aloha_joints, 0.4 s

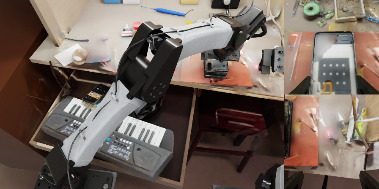R joints -16 92 58 -26 -8 -14, 375 -315 91, 51 0 -86, 0 -100 0, 91. L joints -46 149 132 -43 -27 -38, 479 -155 46, 64 0 -77, 0 -100 -1, 73. Camera -85 -5 560, 57 14 -81, 14 -99 -8
[-0.801, 2.605, 2.304, -0.752, -0.476, -0.672, 0.79, -0.286, 1.605, 1.009, -0.456, -0.142, -0.246, 0.99]

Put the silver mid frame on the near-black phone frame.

[-0.802, 2.603, 2.289, -0.747, -0.467, -0.671, 0.68, -0.286, 1.605, 1.009, -0.456, -0.142, -0.246, 1.00]
